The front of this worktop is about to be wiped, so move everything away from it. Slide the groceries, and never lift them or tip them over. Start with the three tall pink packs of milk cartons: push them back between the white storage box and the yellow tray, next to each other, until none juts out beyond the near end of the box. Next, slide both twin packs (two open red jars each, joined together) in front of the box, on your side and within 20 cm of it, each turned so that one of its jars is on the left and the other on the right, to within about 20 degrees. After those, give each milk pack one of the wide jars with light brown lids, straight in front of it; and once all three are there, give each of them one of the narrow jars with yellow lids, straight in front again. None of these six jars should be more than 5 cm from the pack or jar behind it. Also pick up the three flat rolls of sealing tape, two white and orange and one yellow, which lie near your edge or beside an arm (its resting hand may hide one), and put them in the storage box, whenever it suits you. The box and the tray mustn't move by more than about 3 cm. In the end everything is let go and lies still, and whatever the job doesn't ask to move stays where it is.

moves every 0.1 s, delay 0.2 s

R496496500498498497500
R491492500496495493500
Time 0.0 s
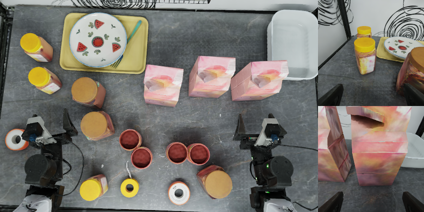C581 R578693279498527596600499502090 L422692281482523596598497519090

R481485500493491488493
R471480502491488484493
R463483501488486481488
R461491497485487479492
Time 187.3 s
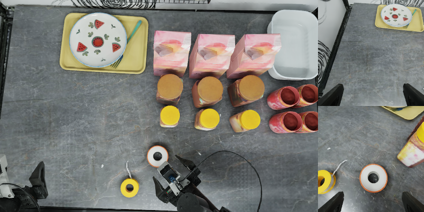C581 R509697239446563556572501569089 L420661245493569572600500510089

R502505500 L500487509509502501500
R502504500 L500488508508501501500
R501504499 L500490507506501501500
L500493506505500501500
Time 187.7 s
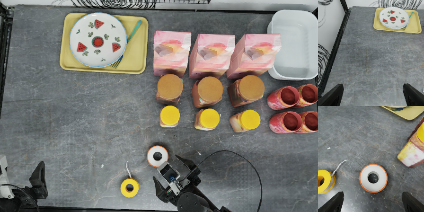C581 R509698239446563556572501569089 L421660245494566575600500507089

L500496503
L500499501
hold
hold
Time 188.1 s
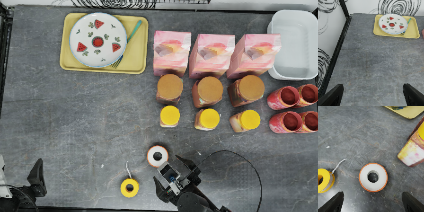C581 R509698239446563556572500570089 L420658247494562578600500507089

hold
R495508505
R491516510
R486525516
R482526519
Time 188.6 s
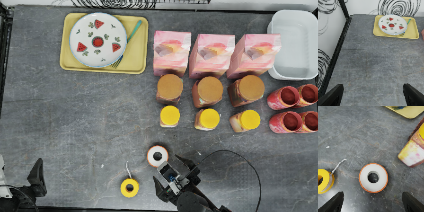C581 R509700240446564555572500570089 L421658247494561579600500507089

R480520519503500504500
R479513518504500505500
R480503516505500507500
R481499516505500507500
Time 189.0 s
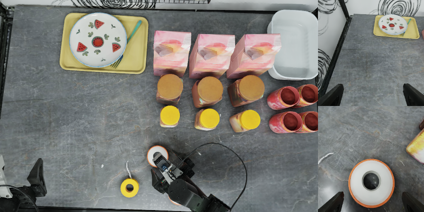C581 R507713244450568553572499569089 L421658247494561579600500507089

R484492513504500507500
R488492510503500505500
R492492507502500503495
R493493506502500502495
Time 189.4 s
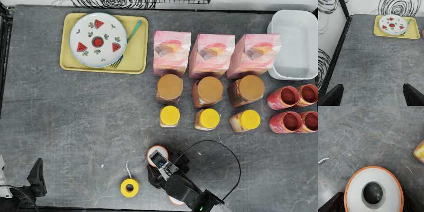C581 R504716246448565555572500569089 L420658247494561579600500507089

R494493505501500502492
R494494505501500502492
R495494505501500502492
R497497503501500501492
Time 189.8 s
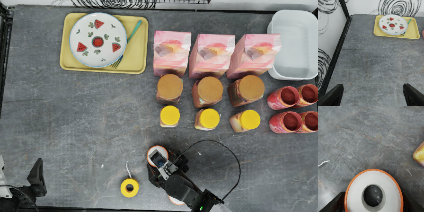C581 R503716247447564556572500569081 L420658247494561579600500508089

R499499501500500500492
R499500500500500500492
R500500500500500500492
R500500500500500500495
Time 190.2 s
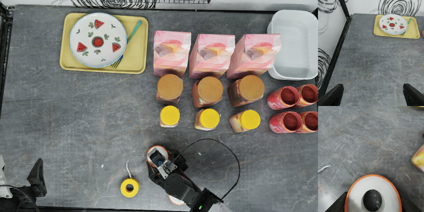C581 R502714248446563556572500569071 L420658247494562578600500508089

R500500500500500500495
R506488493500500500506
R513475487
R520462481
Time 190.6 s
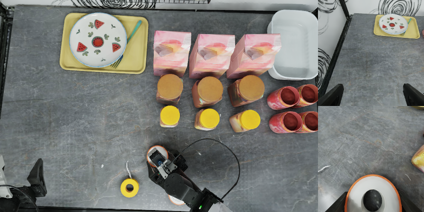C581 R502714248446563556572500569071 L420658247494562578600500508089

R525458477
R522481479497500496500
R519505483495500493500
R516521489494501491500
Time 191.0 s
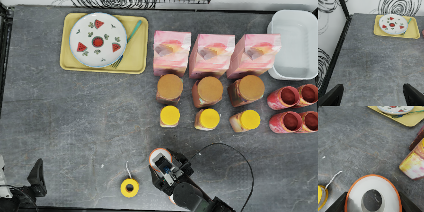C581 R504698245442556559572501570071 L420658247494562578600500508089

R512519491495501493500
R509513493497501496500
R507511494498501497500
R506508496
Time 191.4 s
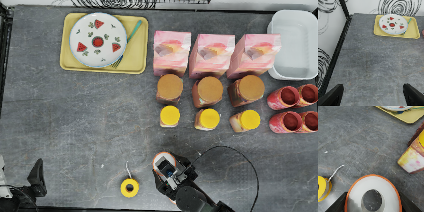C581 R507699243444560557572500570071 L420658247494562578600500508089

R503504498
hold
hold
hold
